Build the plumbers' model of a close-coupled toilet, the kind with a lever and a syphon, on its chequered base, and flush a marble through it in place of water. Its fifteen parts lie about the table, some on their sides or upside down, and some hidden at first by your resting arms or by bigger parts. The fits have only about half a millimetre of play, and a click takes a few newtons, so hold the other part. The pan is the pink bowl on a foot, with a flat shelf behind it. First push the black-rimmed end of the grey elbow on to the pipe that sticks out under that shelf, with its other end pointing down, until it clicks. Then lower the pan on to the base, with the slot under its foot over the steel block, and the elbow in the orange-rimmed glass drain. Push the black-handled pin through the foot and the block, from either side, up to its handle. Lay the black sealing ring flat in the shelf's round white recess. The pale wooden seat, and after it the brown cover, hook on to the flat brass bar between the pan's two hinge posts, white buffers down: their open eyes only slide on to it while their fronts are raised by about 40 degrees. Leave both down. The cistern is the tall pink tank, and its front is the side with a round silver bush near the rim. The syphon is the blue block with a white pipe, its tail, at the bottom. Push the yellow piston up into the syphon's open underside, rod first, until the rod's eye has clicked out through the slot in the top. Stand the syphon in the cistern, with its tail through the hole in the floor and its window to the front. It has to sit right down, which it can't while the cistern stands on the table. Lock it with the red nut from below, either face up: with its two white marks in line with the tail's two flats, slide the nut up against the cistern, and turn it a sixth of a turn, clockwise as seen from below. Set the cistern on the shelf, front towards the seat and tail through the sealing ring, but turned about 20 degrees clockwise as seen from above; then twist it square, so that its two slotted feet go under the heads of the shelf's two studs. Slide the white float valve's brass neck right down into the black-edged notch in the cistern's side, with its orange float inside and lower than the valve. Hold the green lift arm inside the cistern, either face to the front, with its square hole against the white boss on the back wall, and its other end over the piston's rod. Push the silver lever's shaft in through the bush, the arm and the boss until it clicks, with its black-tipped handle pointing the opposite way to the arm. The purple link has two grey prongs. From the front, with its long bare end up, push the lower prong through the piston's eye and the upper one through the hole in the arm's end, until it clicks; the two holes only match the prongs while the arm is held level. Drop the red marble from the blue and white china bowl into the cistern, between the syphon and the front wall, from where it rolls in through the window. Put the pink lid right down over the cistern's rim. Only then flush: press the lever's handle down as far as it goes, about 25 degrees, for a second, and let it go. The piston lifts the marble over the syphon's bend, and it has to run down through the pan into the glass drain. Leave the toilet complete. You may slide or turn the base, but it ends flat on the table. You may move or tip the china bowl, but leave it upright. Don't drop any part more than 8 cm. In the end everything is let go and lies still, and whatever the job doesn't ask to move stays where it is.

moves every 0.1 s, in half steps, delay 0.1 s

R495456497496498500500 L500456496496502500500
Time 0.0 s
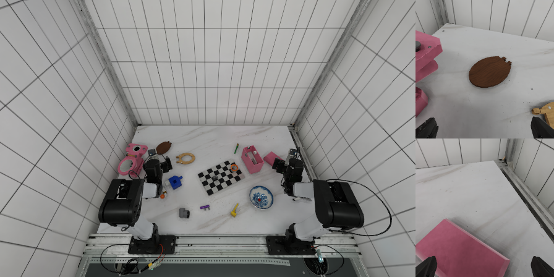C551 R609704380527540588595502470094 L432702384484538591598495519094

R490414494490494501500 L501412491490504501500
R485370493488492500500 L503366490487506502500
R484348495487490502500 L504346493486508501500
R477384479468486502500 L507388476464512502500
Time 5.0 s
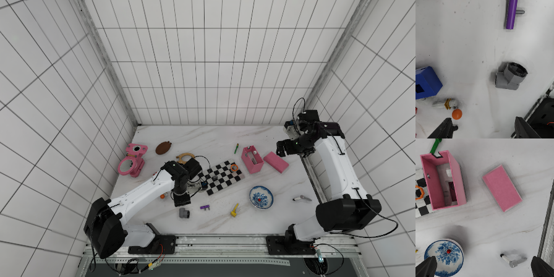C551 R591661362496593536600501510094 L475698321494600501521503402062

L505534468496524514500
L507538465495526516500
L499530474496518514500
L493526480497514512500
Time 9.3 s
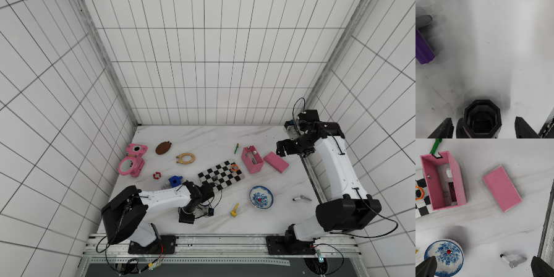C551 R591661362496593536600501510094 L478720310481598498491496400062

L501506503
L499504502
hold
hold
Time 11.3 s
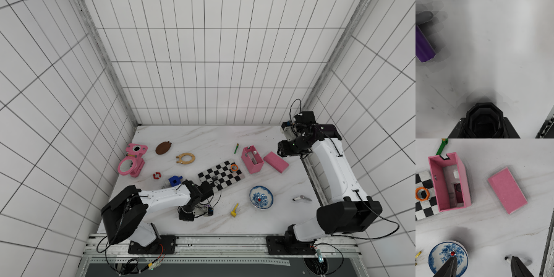C551 R586662361493592539599503511054 L478719310482598496492495400034

R419478472530516527500 L513440513488474488490
R420484478529518529500 L510452511485470491490
R419486479526518530500 L513456510483468490490
R422486481529520529500 L517458510480468490490
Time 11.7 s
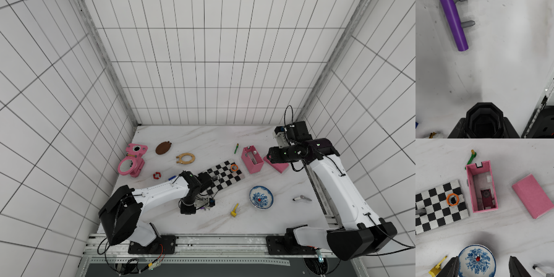C551 R571660354483585550599513511051 L480711314488599491503491400034

R426484484529522529500 L518462509480470490490
R428484485529524529500 L518462509480468490490
R430480488531526530500 L518460509479468488490
R432480489531526530500 L520460510479468488490
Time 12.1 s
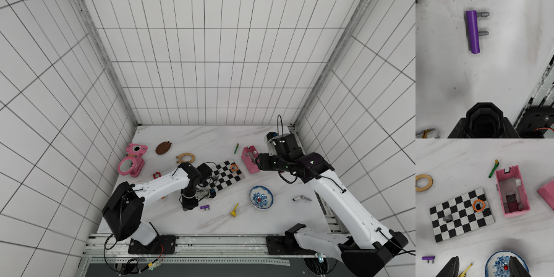C551 R556659349475576560597524510051 L483706316495598482517483403034

R433480490531528530500 L520460510479468488490
R435476491531530530500 L521460508478468489490
R437476492531530530500 L521460508478468489490
R439476493533530531500 L523458509479466488490
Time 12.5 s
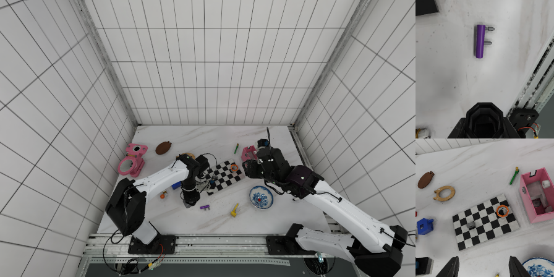C551 R542658343469565570594533510051 L486701319504596474530474408034

R440476495533532531500 L523458509479466488490
R442478496532532533500 L521458508479466488490
R439478496532532533500 L522458511478466487490
R438482495532530533500 L522456511478466487490
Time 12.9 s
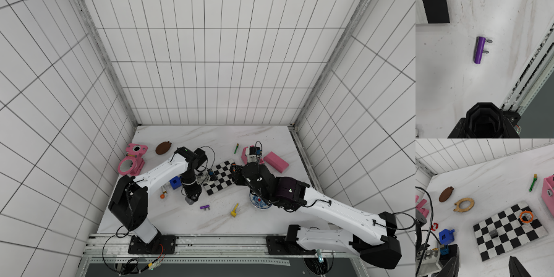C551 R529656339467551579589544510051 L489696322514594468541465416034

R439480493533528531500 L523456512478466487490
R439478493532528533500 L524456510478466487490
R440476492532528533500 L524456510478466487490
R441476490532528533500 L524458510478468487490
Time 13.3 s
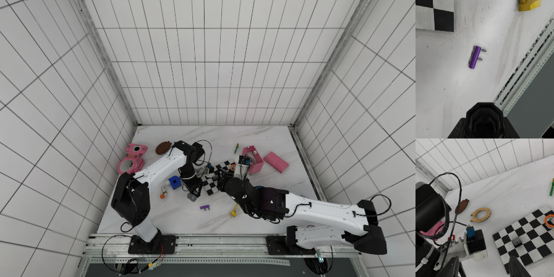C551 R515655335467536587584552511051 L491691325525590463551456427034

R469480498522524525500 L528452515476462486490
R497482505515520518500 L531446519473458484490
R516480512510516515500 L533440522472454481490
R517486510505512510500 L533438522470452480490
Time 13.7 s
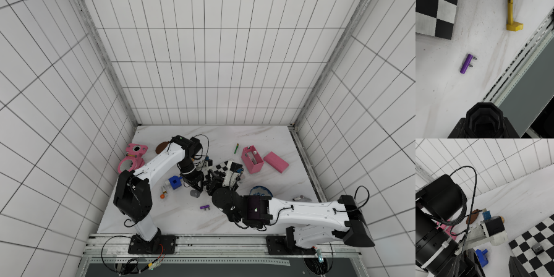C551 R507654333469524592580559511051 L495685329537584461560446441034

R516494508505508508500 L534438521468452479490
R516498505502508504500 L536438522468452479490
R514500504503506502500 L537438524468450479490
R511498504 L537436527468450479490
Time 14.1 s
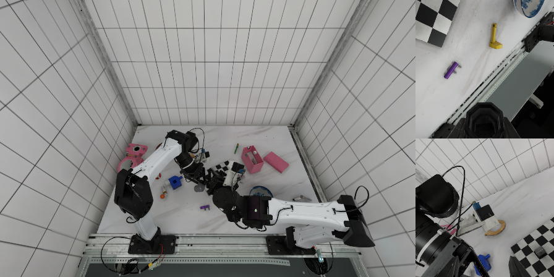C551 R508652334472522593579561510051 L499678333553576461566435462034

R508498502 L538434530468450479490
R506496501 L539432533469450477490
L539432535472450476490
L538430537473450475490
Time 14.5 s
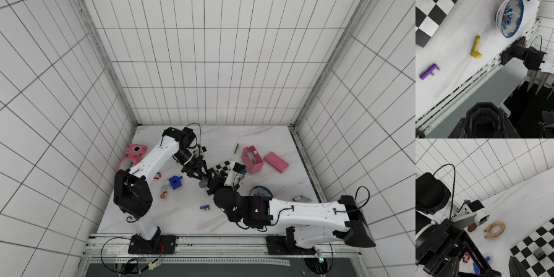C551 R509652334473520594578562509051 L503671336566566465567427488034

L536428538478454475490
R498504499 L532426533482458475490
R498504499 L526430527487464478490
R498504499 L518444520492474481490
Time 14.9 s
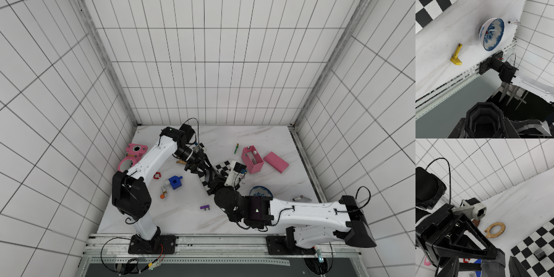C551 R509652334473520594578562509051 L507666341577558473562423512034

L514454515493478484490
L513462513493482484490
L513462513495484485490
L514458511495484485490
